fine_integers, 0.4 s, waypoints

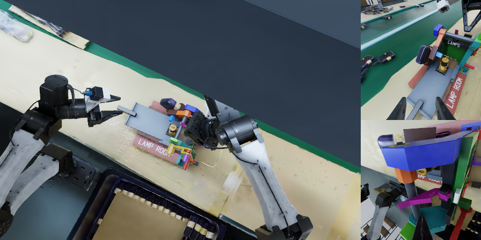R 251 47 207, -16 56 -81, -7 -83 -56, 0. L 235 274 193, 59 -71 -39, -77 -63 -1, 42. Camera 64 -26 1053, 24 12 -96, 45 -89 0
25105,4680,20688,-25354,248,2379,0,23502,27420,19320,20700,-9898,13773,4173

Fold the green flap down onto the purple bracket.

24700,4981,20040,-25433,276,2727,0,20799,30084,21320,18640,-12151,12161,4246
